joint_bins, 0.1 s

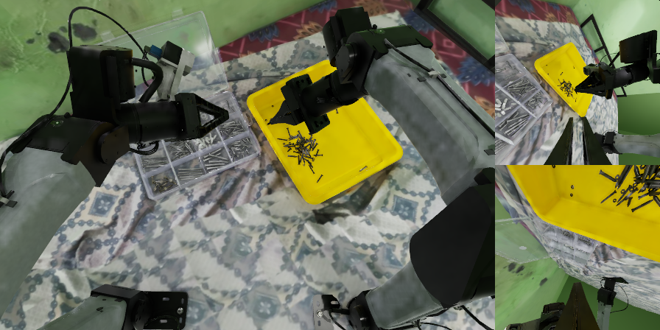R joints 11 109 92 -63 -40 68, 365 -48 152, 1 66 -75, -79 -45 -41, 2. L joints -9 79 60 -26 46 -24, 334 56 219, 38 -79 -48, -29 -60 75, 14. Camera 93 1 622, 35 1 -94, 2 -100 -1

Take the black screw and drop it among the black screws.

128 128 127 130 126 129 0 127 129 127 132 129 125 39
